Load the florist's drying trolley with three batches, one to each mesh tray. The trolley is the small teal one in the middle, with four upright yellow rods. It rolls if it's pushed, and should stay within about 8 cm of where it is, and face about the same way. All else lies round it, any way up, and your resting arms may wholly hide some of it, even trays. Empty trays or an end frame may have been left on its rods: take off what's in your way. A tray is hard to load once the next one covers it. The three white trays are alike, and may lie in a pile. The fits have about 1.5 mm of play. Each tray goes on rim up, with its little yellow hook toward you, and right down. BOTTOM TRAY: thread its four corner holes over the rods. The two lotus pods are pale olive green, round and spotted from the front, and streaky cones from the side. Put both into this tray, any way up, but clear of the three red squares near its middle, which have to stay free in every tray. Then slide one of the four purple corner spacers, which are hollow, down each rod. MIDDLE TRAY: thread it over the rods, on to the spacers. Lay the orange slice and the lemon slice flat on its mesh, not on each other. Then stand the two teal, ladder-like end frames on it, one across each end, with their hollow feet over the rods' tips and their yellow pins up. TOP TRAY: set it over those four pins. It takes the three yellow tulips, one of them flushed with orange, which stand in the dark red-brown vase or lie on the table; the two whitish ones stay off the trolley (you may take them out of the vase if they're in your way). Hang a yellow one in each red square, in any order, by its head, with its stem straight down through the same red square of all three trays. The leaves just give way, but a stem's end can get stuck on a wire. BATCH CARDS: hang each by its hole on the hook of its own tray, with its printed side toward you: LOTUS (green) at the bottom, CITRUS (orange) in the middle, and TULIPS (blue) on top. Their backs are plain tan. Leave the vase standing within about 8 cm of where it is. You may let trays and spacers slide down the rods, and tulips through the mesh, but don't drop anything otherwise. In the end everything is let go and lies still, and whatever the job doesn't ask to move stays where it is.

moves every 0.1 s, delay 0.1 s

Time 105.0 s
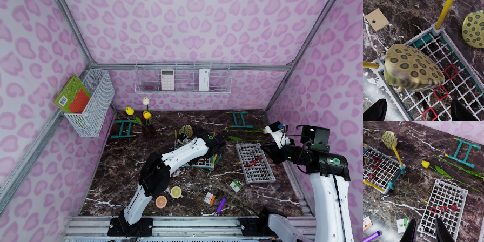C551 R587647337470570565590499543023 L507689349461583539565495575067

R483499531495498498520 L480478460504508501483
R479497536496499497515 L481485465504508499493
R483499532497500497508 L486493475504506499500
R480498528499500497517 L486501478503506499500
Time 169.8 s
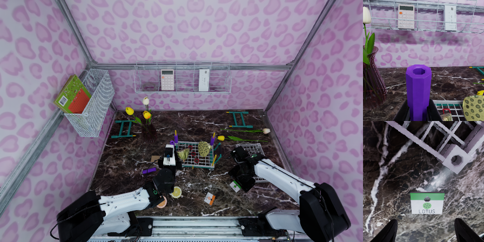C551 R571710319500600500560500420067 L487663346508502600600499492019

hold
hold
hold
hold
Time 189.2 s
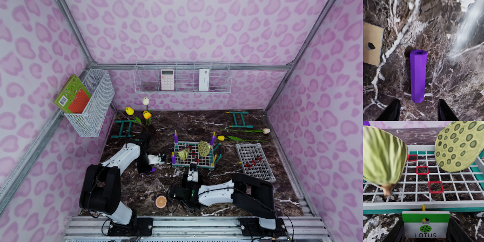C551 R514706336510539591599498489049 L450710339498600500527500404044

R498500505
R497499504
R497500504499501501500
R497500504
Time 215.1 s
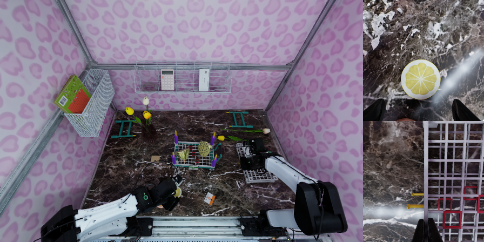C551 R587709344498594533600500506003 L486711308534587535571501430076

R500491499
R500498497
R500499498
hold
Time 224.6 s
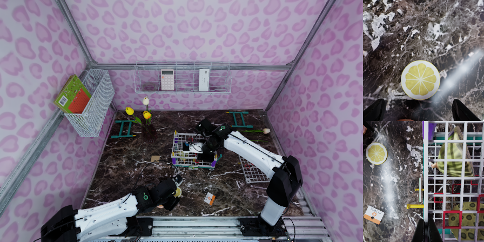C551 R520683341466594502506500600003 L486711308534587535571500430076

R501498499
R501498499
R501498499
R501498500
R501498500
R501498500
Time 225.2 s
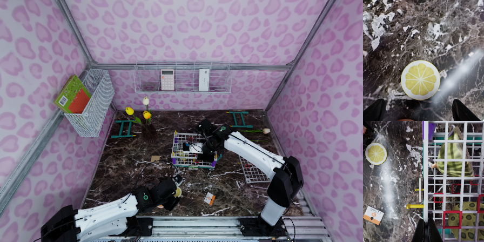C551 R520683341466594503506499600003 L486711308534587535571500430076

R501498500
R501498499
R501498500
R501498500
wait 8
R501499500500500499519 L505502503500501499500
R501499500500500499520 L509503506501501498500
R500499500500499499515 L513507510502500497500
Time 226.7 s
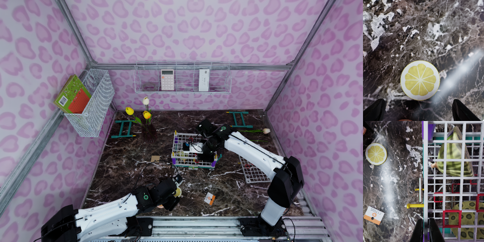C551 R520683340466594503507499600013 L487711308534587535571500430076

L515508513503501496500
R503496500499499499500 L512510511502501497500
R507494498 L508513508502501499500
R512486497498500499500 L504514503
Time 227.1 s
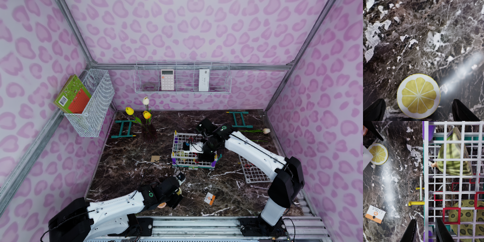C551 R521681340466594503507499600021 L491714311536586536572499430076

R515479497498501500500 L500515501500501501500
R521470504500505503500 L496514498
R526466509501508506500 L495513497499501502500
R521477507500507505500 L494511496
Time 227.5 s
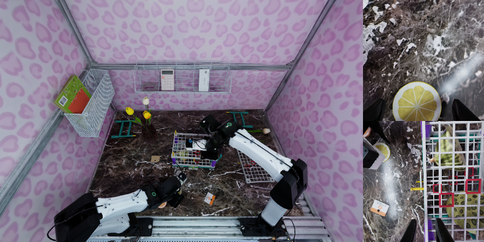C551 R525674341466594505511499599021 L492717312536586536571499430076

R523481507500509506500 L494510497
R526485508499511507500 L494508497
R526487508499512507500 L494508497
R533488507499515507500 L494508496
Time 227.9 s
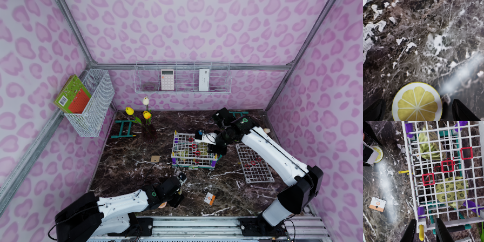C551 R533665344462591513522495597021 L492717312536586536572499430076

R534491504498515507500 L494508496
R531494503497514507500 L495507497
R533493503498515508500 L497504498
R533493501499516509500 L499501500
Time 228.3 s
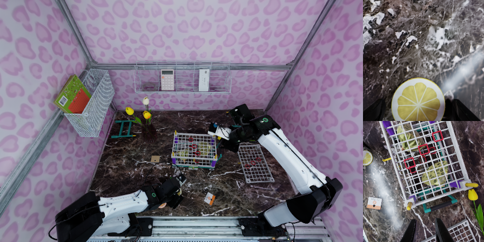C551 R545660347459589522539495592021 L491719311535587535571500430076

R529495500499514508500 L499500500
R530492500501515509500
R530491501502515509500
R527495501501514508500
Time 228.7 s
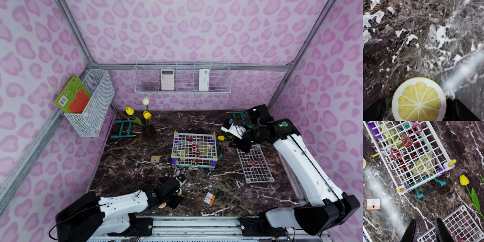C551 R557655346458585532555496584021 L490719311535587535571500429076

R528494500502515509500
R529494498503516509500
R524496498502513508500
R526493497504514508500
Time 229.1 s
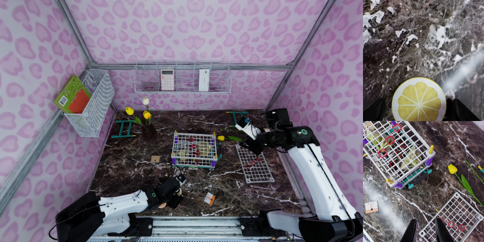C551 R568652344460581543570496572021 L490719311535587535571500429076

R525494496504515509500
R522498497503513508500
R519498497504512507500
R515499499504510507500
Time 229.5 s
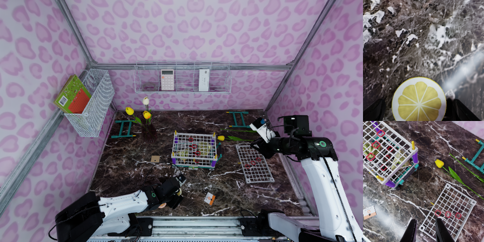C551 R577648340464577553581497559021 L490719311535587535571500429076

R515501499503509506500
R514500501503508505500
R508501503502505504500
R506503504502504504500
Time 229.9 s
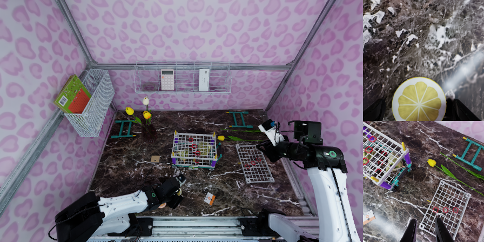C551 R583646338468574560587497550021 L490719311535587535571500429076

R506504504501503504500
R508504504502504503500
R507503503502503503500
R507504502502503503500
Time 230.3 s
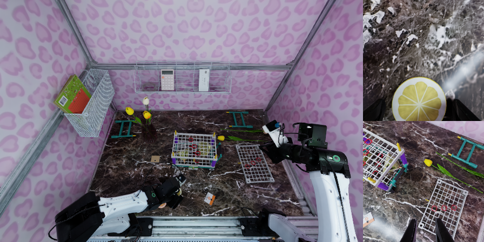C551 R585646336470572562589498545021 L490719311535587535571500429076

R506503504502503503500
R504504505501501503500
R501504507
R500505508
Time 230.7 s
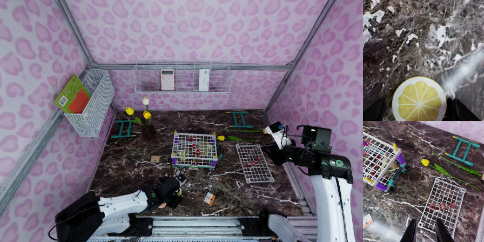C551 R587645335472571565591498542021 L490719311535587535571500429076

R500505508
R500505508
R501504507
R501503506
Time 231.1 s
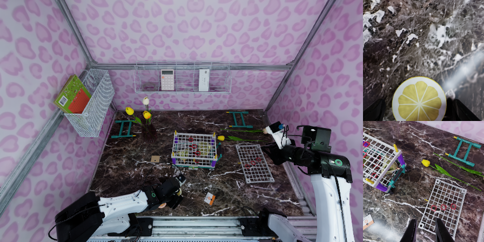C551 R587646336471571564591499542021 L490719311535587535571500429076

R500501503
hold
hold
hold
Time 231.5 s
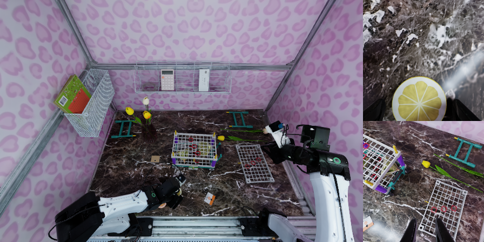C551 R587647337470570565590500543021 L490719311535587535571500429076

hold
L501500500500500500474
L501500500500500500474
L501500500500500500486
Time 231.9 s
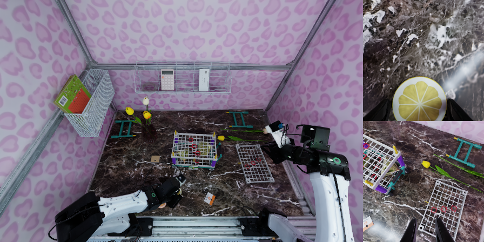C551 R587647337470570565590500543021 L490719311535587535571500429061

L501500500500500500494
L501500500500500500494
L501500500500500500494
L498497498499500501504
L495495497498500503500
L494488496498500504500
L495480497498500503500
